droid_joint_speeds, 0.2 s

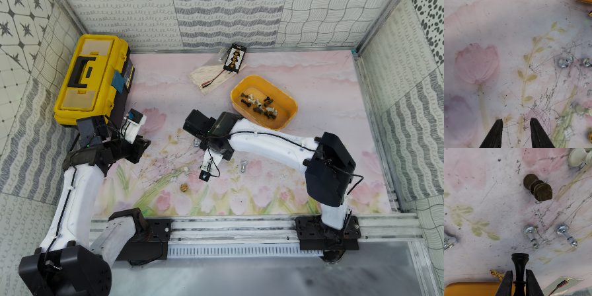R joints 58 116 94 -57 10 -99, 252 48 92, 23 7 -97, 39 91 15, 12. L joints 10 60 39 -38 23 34, 267 285 130, 54 -32 -77, -50 -86 1, 27. Camera -36 24 838, 36 1 -93, -1 -100 -2

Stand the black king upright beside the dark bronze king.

[0.33, -0.19, -0.27, -0.01, 0.50, -0.26, 1.00, 0.00, 0.00, 0.00, 0.00, 0.00, 0.00, 0.68]
